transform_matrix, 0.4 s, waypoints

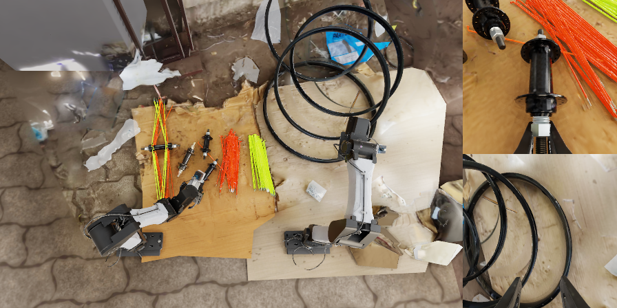R 346 -485 240, 36 -39 -85, -90 9 -42, 41. L 245 104 23, 63 -40 -66, -53 -84 1, 16. Camera 7 -10 1170, 31 -2 -95, -1 -100 2
right matrix: -0.236 -0.903 0.359 0.346 -0.918 0.086 -0.388 -0.485 0.319 -0.421 -0.849 0.240; gripper: 0.041
left matrix: 0.564 -0.535 0.629 0.245 -0.351 -0.845 -0.404 0.104 0.748 0.007 -0.664 0.023; gripper: 0.016

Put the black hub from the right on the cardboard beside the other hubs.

right matrix: -0.234 -0.904 0.358 0.346 -0.918 0.084 -0.388 -0.485 0.321 -0.419 -0.849 0.240; gripper: 0.042
left matrix: 0.524 -0.521 0.674 0.256 -0.306 -0.854 -0.422 0.102 0.795 0.015 -0.607 0.017; gripper: 0.000
